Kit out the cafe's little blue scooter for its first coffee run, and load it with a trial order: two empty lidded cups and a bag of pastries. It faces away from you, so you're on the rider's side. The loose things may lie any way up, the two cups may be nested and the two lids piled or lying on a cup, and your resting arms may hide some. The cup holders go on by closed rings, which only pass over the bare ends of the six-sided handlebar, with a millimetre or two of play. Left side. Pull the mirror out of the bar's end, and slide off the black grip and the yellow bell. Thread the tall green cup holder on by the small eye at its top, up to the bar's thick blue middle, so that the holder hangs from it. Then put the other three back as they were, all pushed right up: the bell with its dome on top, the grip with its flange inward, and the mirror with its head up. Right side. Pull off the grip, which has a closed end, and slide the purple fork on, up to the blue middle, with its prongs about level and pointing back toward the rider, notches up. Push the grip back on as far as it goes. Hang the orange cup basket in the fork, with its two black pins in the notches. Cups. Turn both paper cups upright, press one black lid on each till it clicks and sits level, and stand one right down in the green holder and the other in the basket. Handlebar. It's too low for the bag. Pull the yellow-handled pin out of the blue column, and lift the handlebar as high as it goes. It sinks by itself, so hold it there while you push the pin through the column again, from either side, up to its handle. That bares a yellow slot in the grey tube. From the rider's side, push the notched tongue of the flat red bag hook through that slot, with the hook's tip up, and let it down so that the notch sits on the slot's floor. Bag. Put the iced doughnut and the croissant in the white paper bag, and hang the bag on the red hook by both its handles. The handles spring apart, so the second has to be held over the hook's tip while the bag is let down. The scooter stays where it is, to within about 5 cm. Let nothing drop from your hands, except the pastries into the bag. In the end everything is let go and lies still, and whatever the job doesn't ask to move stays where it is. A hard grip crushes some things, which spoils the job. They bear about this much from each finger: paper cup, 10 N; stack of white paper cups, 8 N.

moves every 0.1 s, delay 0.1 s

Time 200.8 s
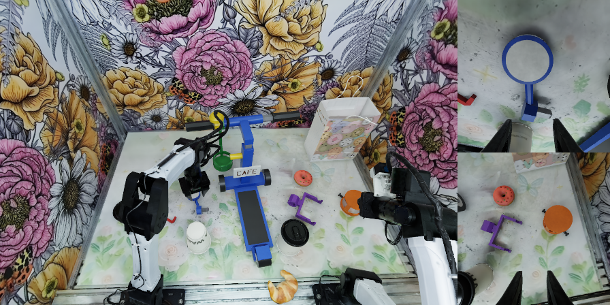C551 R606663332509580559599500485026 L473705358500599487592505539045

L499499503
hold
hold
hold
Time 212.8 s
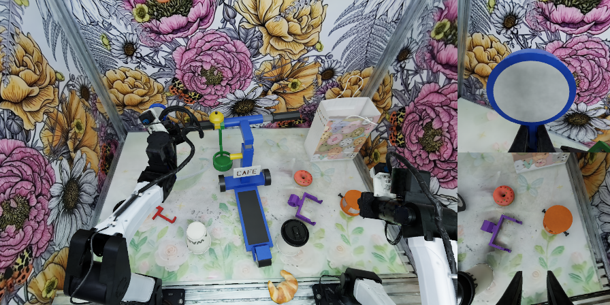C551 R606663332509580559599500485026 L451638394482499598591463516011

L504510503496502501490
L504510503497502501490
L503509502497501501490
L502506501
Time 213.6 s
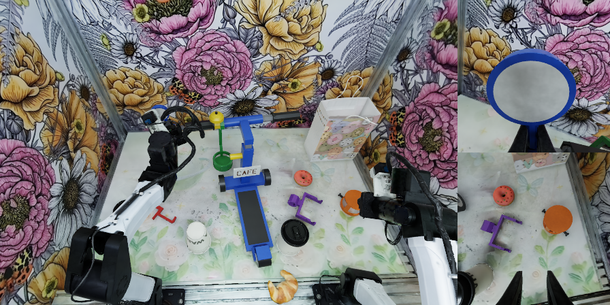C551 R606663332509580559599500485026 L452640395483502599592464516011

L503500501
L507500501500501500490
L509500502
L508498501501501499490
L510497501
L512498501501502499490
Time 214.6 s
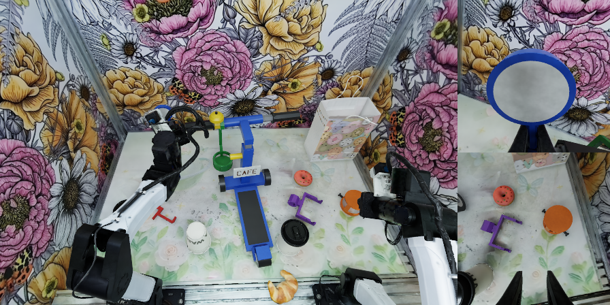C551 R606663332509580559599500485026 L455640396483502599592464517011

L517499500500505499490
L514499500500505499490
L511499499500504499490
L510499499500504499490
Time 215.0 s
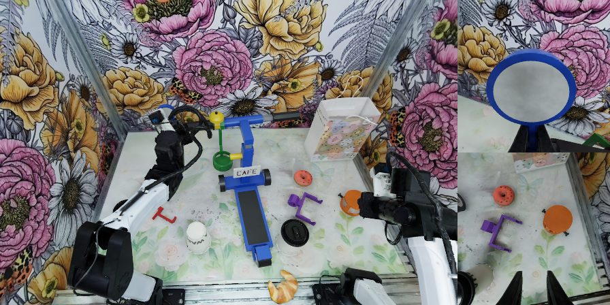C551 R606663332509580559599500485026 L457640396484502599592464515011

L510499499500504499490
L510499499500504499490
L510499499500504498490
L509499499500504499490
L509499499500504499490
L514500500500505499490
L518500500501507499490
L521500500501508499490
L520500500501507499490
L521500500500507499490
L522500500500506499490
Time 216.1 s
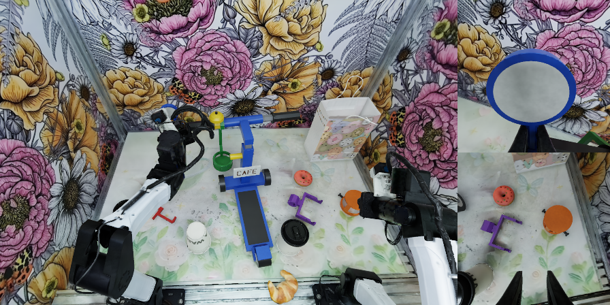C551 R606663332509580559599500485026 L460640397486501599592464513011

L522500500500506499490
L522500500500506499490
L522500500500507499490
L522500500501508499490
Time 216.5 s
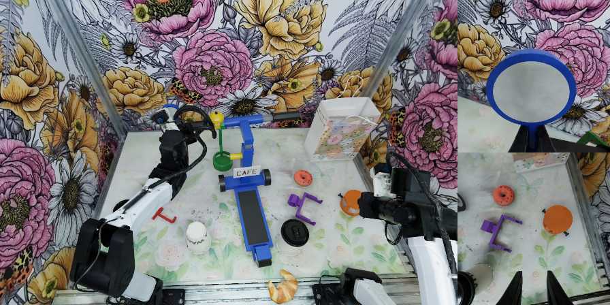C551 R606663332509580559599500485026 L460640397484502599592464515011

L521500500501508499490
L522500500501509499490
L521500500501509499490
L521500500501509499490
L521500500501509499490
L522500500501509499490
R493496511500493495500 L516500500501506499490
R485492522501487491500 L509500500500504499490
R480488532502482487506 L509500500500504499535
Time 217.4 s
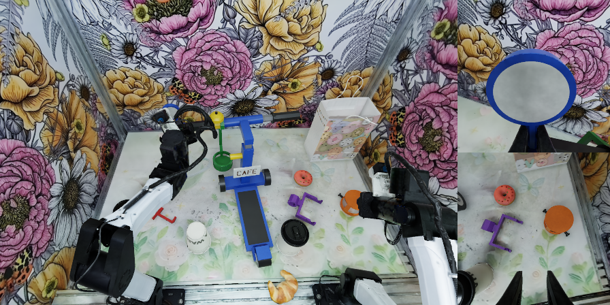C551 R603664333507581558600498491026 L460640397484502599592465515011

R482483538505481484506 L510500500500505499535
R484479539507482483507 L503500491500502500525
R484478539508481482500 L485501484500494500500
R484478537508482483505 L485502469500494500500
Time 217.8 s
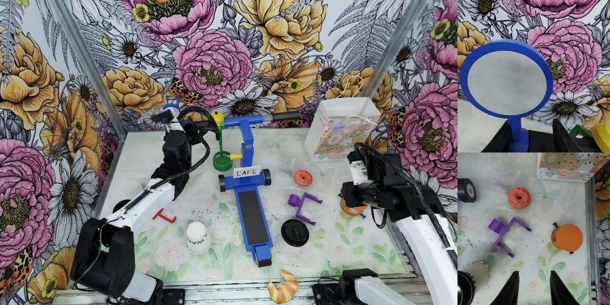C551 R595662344505581559598484513035 L465640396490501600593465510044

R485478536508482483500 L488502457499494500500
R489482529507486486500 L489504462499494500500
R488482530506485486500 L485506478498493500500
R485481532506483485500 L482513493497492501500
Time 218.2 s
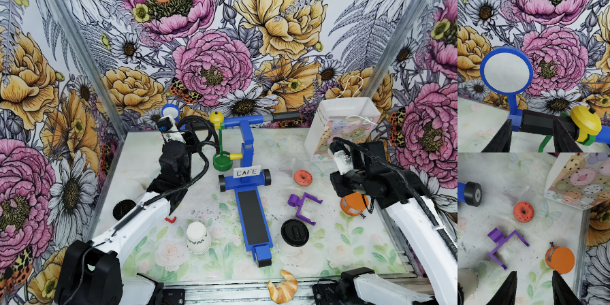C551 R589659352505578563591471529038 L467635384493497600593463506044

R481479538507480484507 L482519499495492502500
R479479539507479483507 L483519499495492502500
R479480539507478482507 L483518499495492502500
R478479539507478482500 L484517499495493502500
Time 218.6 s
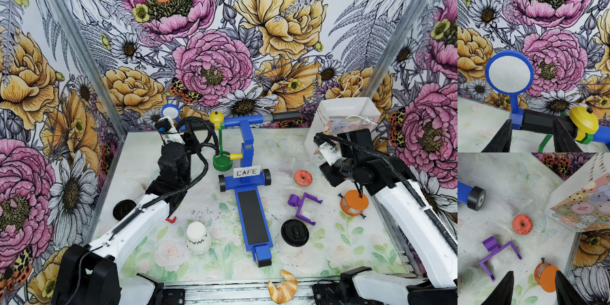C551 R582655363503575566578457545046 L466637384491498600593463508044

R478479539507478482505 L486514499496494501500
R478479538506478482500 L491507499498496501500
R477480538506477482505 L492502500
R477481537506477482500 L495499500
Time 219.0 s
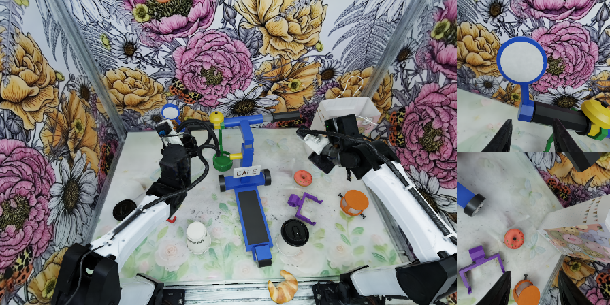C551 R575651374499572569559444558052 L464641384487502599593465513044

R476482537505477482505 L497498500
R475482536505476483500 L499498500
R474483536505476483505 L500498500
R474486534504476483500 L500498500
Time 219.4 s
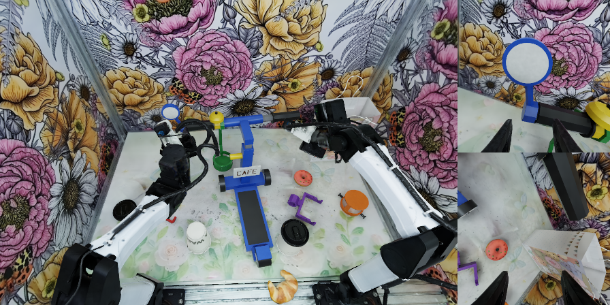C551 R568646386496569572535433565058 L463641384486502599593465514044

R480491523503482487500 L501498500
R482493520501483488500 L501498499
R483495516500484488500 L501498499
R482493519501484489500
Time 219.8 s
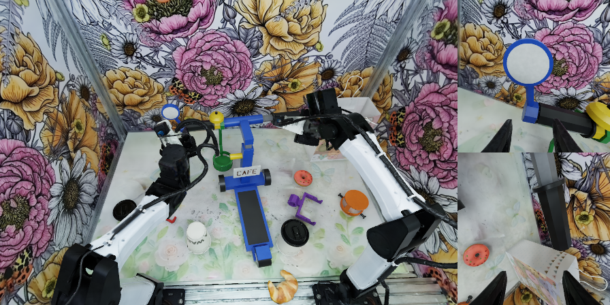C551 R563642394492567574516427567059 L463640384486502599593465514044

R486499511499488492500
R488502508498489492507
R489502507498490493507
R488501508499490494500
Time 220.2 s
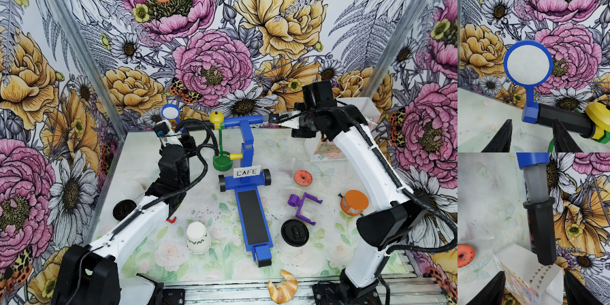C551 R560640398490566575504425566066 L463640384486502599593465514044

R489503507498491495500
R489503506498492495500
R490503506498493495500
R490503506498493495500
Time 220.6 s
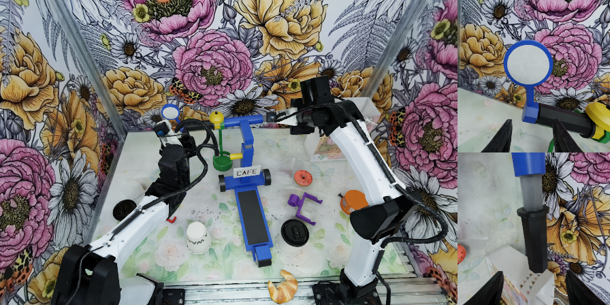C551 R558639401488566574496425566066 L463640384486502599593465514044

R491504505498493496500
R492505503498495497500
R494507500497496498500
R495506499498497498500
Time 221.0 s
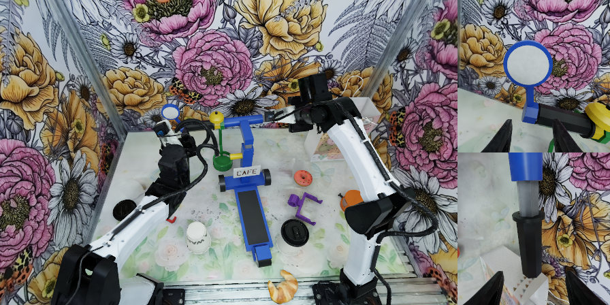C551 R557639402488566574492425566066 L463640384486502599593465514044

R495505499498497499500
R495505500498497499500
R495506500498498500500
R495505500
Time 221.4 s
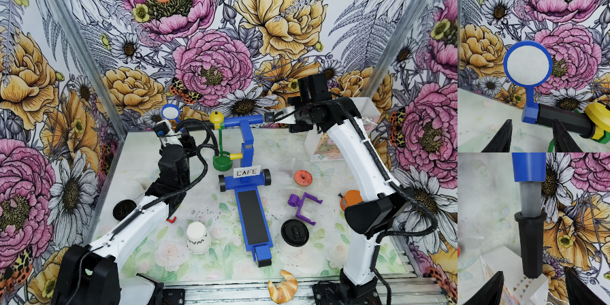C551 R557639402487567573491425566066 L463640384486502599593465514044

R496504500
R498502500
hold
hold
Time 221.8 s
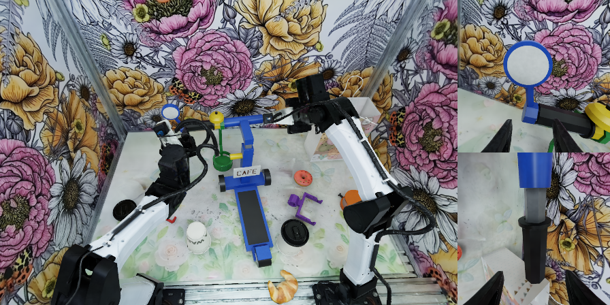C551 R556641402486568572490426567066 L463640384486502599593465514044

hold
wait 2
R499507508499500499500
R498513515498501498500
R497518519497501498500
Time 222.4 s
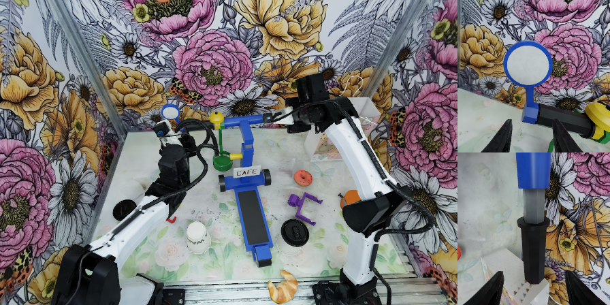C551 R555641404486567573490426567066 L463640384486502599593465514044

R499518515497501498500
R501515510497501498500
R503509508
R503506509
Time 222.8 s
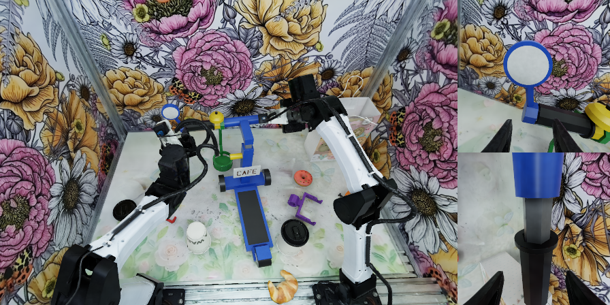C551 R553646408487570570489428569066 L463640384486502599593465514044

R504507508
R503508508
R502507509
R502507511
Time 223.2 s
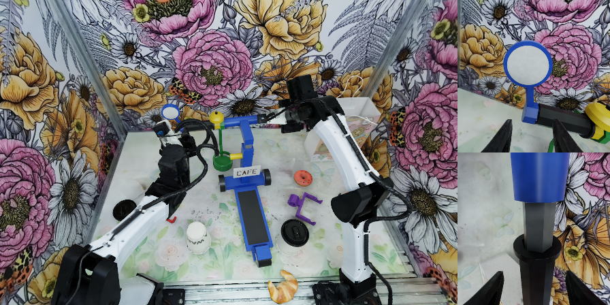C551 R553648409487571569488429570066 L463640384486502599593465514044

R502506511
R503503509
R503498507503501500500
R504497506503501501500
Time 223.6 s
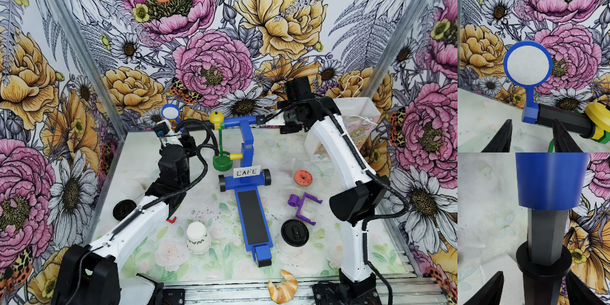C551 R552651410488572569488430570066 L463640384486502599593465514044

R504498506
R504498505
R504499503
R503500501
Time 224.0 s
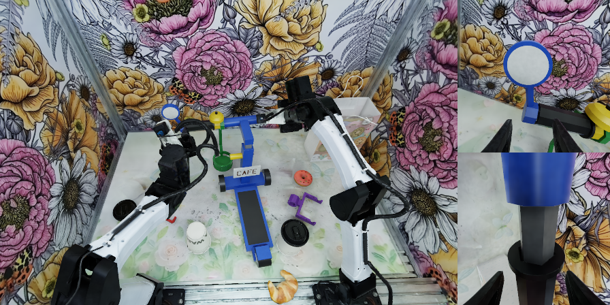C551 R553650412488570570489429569066 L463640384486502599593465514044

hold
R501496499
R500494499
R500494498
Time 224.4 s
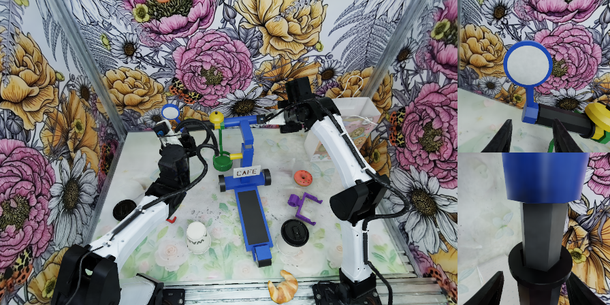C551 R553651412488571570489429570066 L463640384486502599593465514044

R500494498
R500494498
R500494498
R500495498
R500495499
R500496499
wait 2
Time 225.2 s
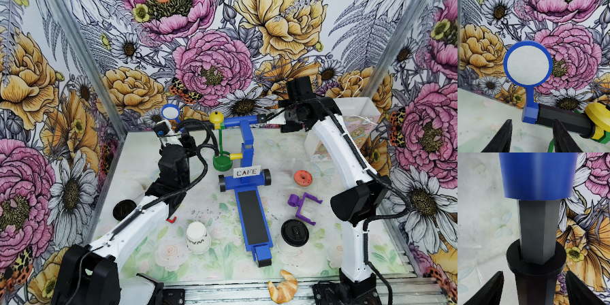C551 R553650412488570570489429569066 L463640384486502599593465514044

hold
R500499500500500500460
R500500500500500500460
R500501500500500499472
R500501500500500499488
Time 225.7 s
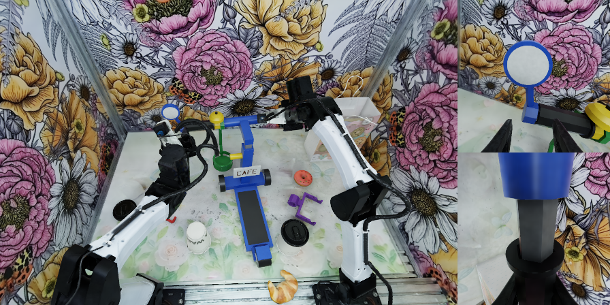C551 R553650411488570570489429569032 L463640384486502599593465514044

R500501500500500500488
R500501501500500500488
R506501501500502498490
R512501502500503497490
R517501503500505496490
R522501503500507496490
R525501503500506496490
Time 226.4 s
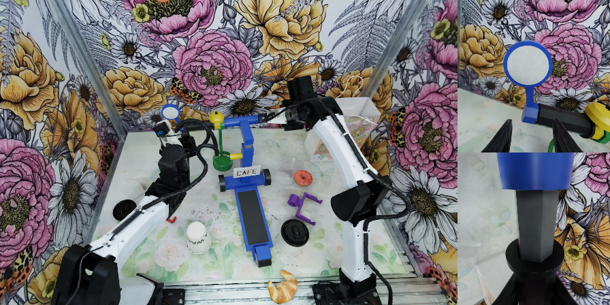C551 R555650412489570571489429569032 L463640384486502599593465514044

R529501504500506496490
R531501504500506496490
R529501504501506496490
R526501504501505496490
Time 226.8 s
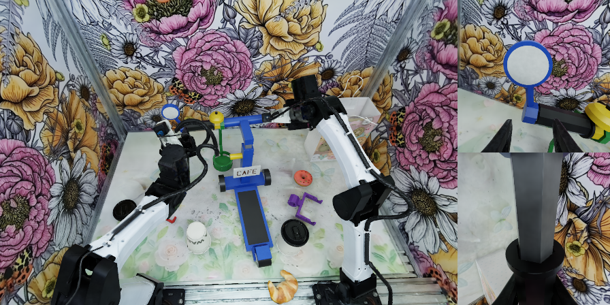C551 R559650412490570570489429569032 L463640384486502599593465514044

R525501504501505496490
R525501504500505497490
R525501503500505497490
R524501503501505497490
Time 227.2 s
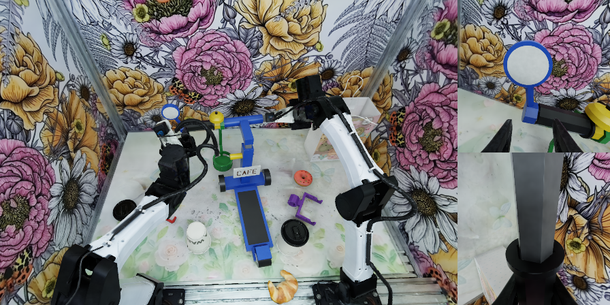C551 R562650413490570571489429569032 L463640384486502599593465514044

R520501503501505497490
R517501503501505497490
R515501502500505497490
R515501502500505497490
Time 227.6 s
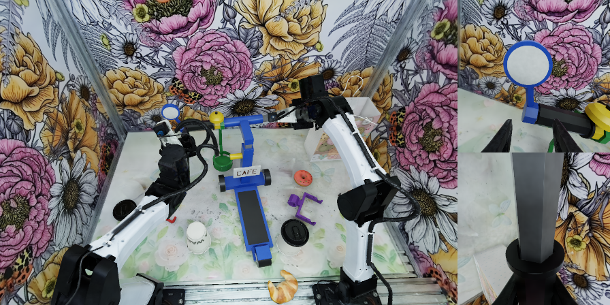C551 R563650413491570571489429569032 L463640384486502599593465514044

R515501502500505497490
R514501502500505497490
R514501502500505497490
R513501502500505497490
R513501502500505497490
R512501502500505497490
R512501502500504497490
R518500502500504498490
R524500503500503497490
R533500504500503498490
R537500505500503498490
R529500504
R517500504
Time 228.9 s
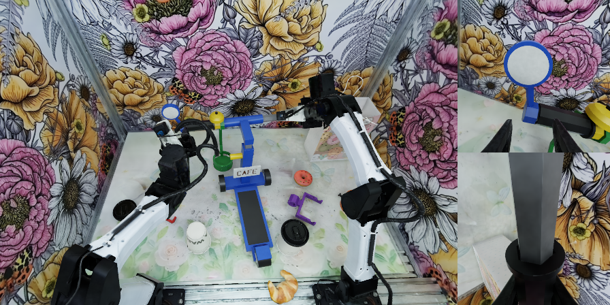C551 R579649415501570571492429570032 L463640384486502599593465514044

R493501502500493503490
R474501501500487505490
R468501501500485507490
R468501502500485507490
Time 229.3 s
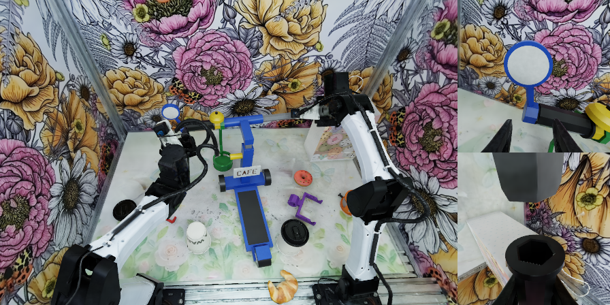C551 R588649415509570571494430571032 L463640384486502599593465514044

R469502502500485509490
R469501502500484509490
R468501503500482510490
R464501503500482510490
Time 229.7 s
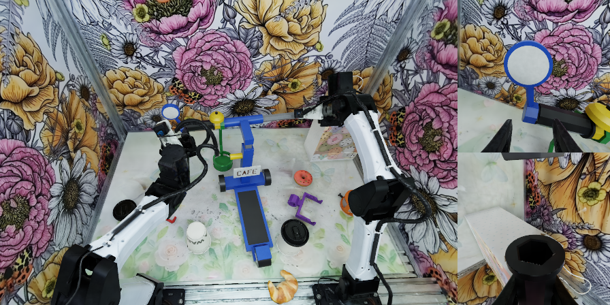C551 R592649416509570570493430571032 L463640384486502599593465514044

R460501502501483510490
R457501502501483510490
R456501502501484510490
R456499502501484509490
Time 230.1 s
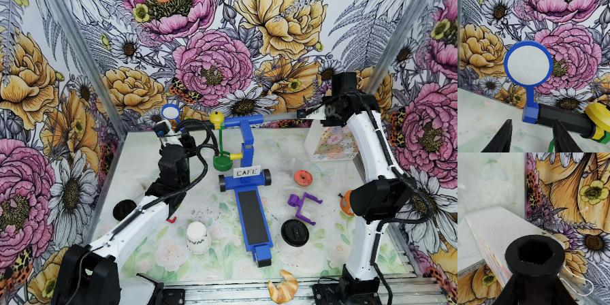C551 R593650416508571570493430571032 L463640384486502599593465514044

R457498502501484509490
R461498501501486509490
R466498501501488508490
R476498501501491507490
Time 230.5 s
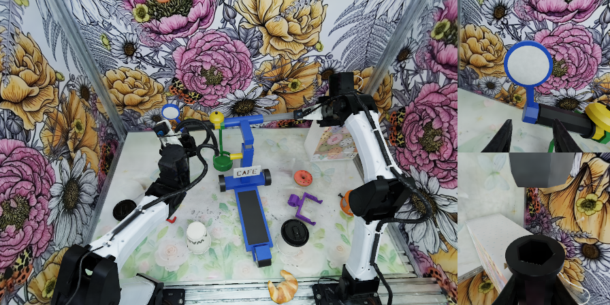C551 R586650416500571571490429570032 L463640384486502599593465514044

R486499500500494506490
R492500499500496504490
R496500499500498503490
hold
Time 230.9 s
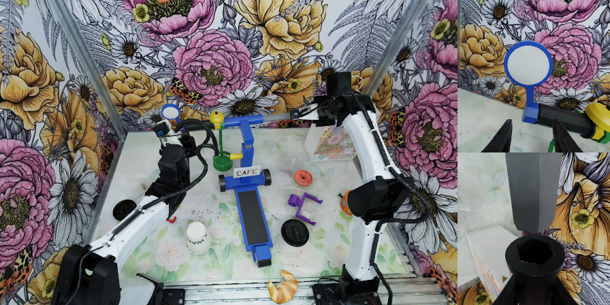C551 R583650416493570571489429569032 L463640384486502599593465514044

hold
R502500499
R502500499
hold
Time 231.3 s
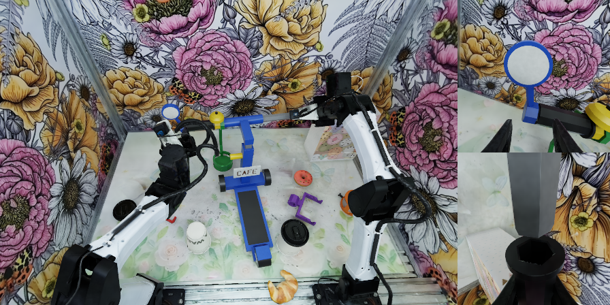C551 R582650416492570571489429569032 L463640384486502599593465514044

hold
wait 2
R506499486498504500490
R510498471496507501490
R514495460495509502490
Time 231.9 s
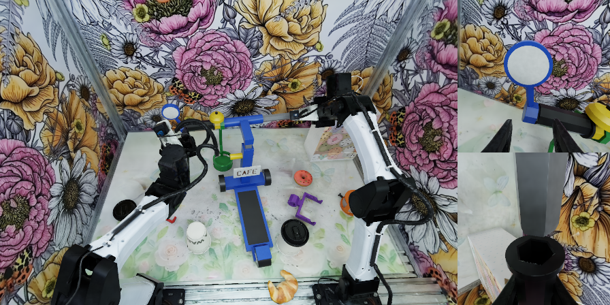C551 R583651413493572569490430571032 L463640384486502599593465514044

R516498458495510503490
R517509458492511504490
R519522460489511504490
R514522475490509503490
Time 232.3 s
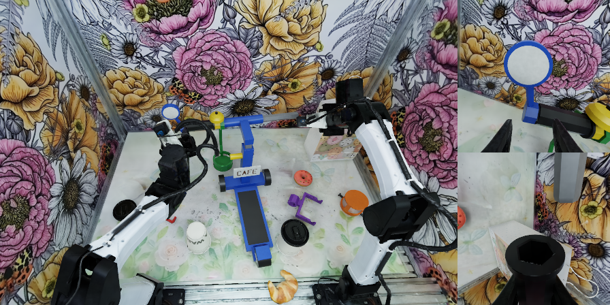C551 R587649399496574567498433574032 L463640384486502599593465514044

R513526475490509503490
R513528472489509503490
R515532464487509503490
R513520475491508503490
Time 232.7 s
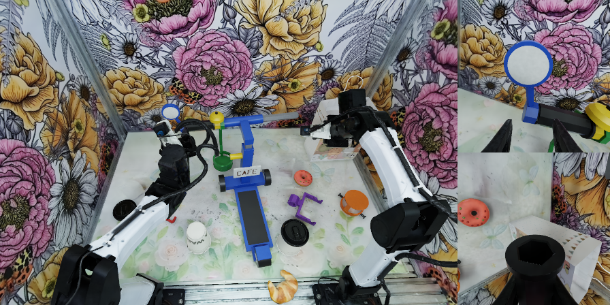C551 R591657391499580560504440580032 L463640384486502599593465514044

R512522474491507503490
R512528472489508503490
R513535465487508503490
R510525475490507503490
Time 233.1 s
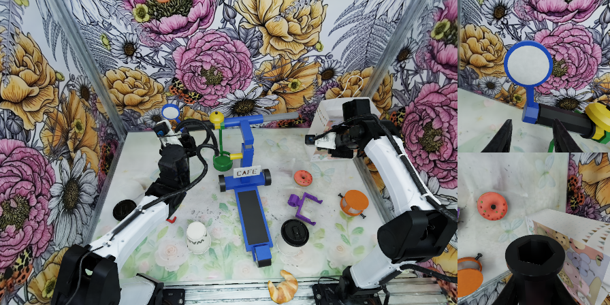C551 R595663382501585553510447584032 L463640384486502599593465514044

R509525474490506503490
R510527473490507504490
R511535466487508504490
R508527475490506504490
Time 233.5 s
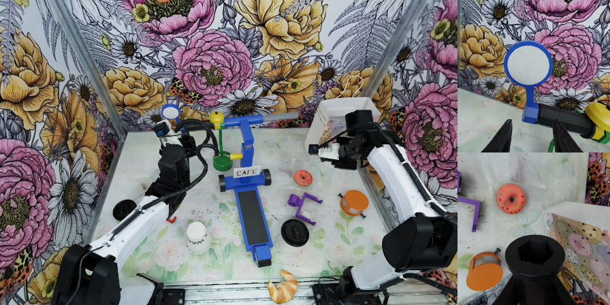C551 R599671374503589546516454587032 L463640384486502599593465514044

R507526475490506504490
R507528472489506504490
R509534466487507504490
R506526474490506504490
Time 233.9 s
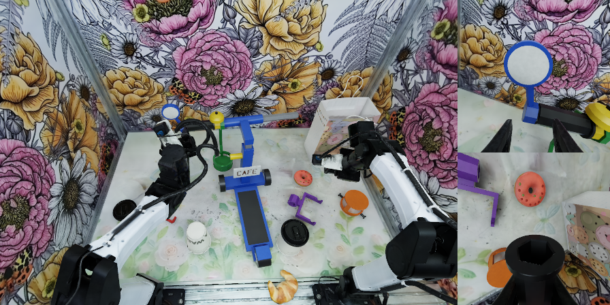C551 R602679366503592538522462590032 L463640384486502599593465514044

R506526474490506504490
R506527472489507504490
R508533465487508505490
R505525473489506504490
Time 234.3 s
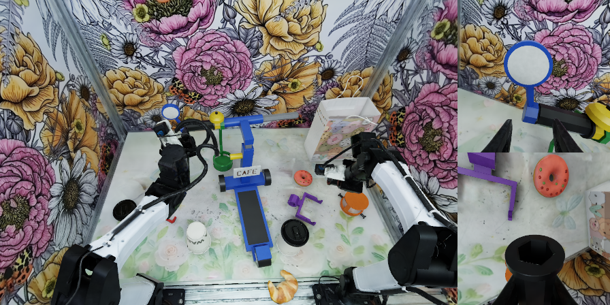C551 R605686358504595531528470591032 L463640384486502599593465514044

R504525472489506504490
R504526470489506505490
R506533462486508505490
R504526470488507504490
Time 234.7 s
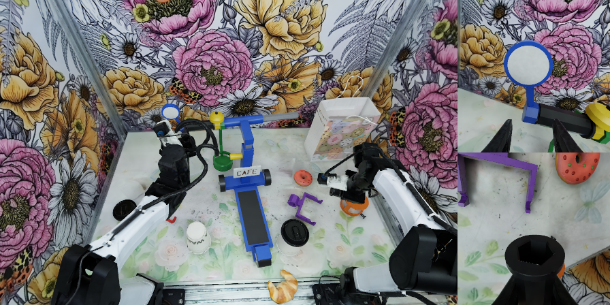C551 R608694350503597523534478591032 L463640384486502599593465514044

R502525470488506504490
R502525468488507505490
R504531460486508506490
R502524468488507505490
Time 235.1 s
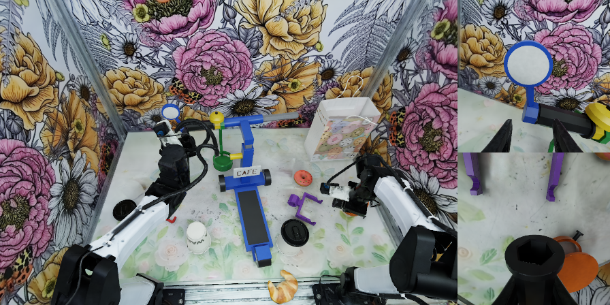C551 R610701341502599514540486590032 L463640384486502599593465514044

R499523471489505505490
R498522475490505504490
R499525473490505505490
R499524475490505504490
